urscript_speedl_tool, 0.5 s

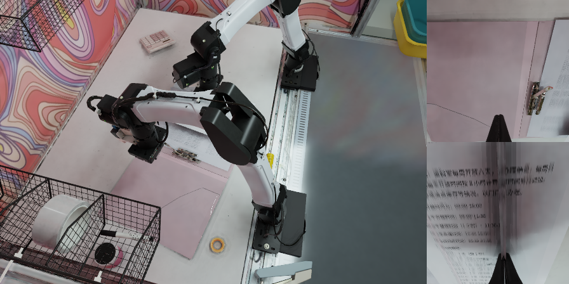R -17 748 607, 2 100 4, 39 -4 92, 2. L -173 714 376, 2 100 0, 41 0 91, 0. Camera 810, 0 86 51, 100 0 0

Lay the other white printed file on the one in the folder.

speedl(in_tool([0.004, -0.090, 0.030, -0.01, 0.01, 0.00]), a=5) # right
rq_move(255) # right
speedl(in_tool([0.000, 0.000, 0.000, 0.00, 0.00, 0.00]), a=5) # left
rq_move(255) # left
